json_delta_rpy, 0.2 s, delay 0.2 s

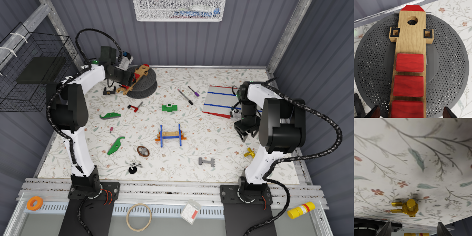R 226 -338 64, -31 -19 -93, 47 -88 3, 49. L 522 227 122, 57 -26 -78, -40 -92 1, 67. Camera -189 -47 818, 56 3 -83, 3 -100 -1

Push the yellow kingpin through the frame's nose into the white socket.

{"right": {"position": {"x": -0.4, "y": -0.5, "z": -2.8}, "rotation": {"roll": 0.2, "pitch": 0.1, "yaw": 0.0}}, "left": {"position": {"x": 1.6, "y": -0.7, "z": -2.4}, "rotation": {"roll": -0.1, "pitch": -0.1, "yaw": -0.1}, "grip": 0.73}}
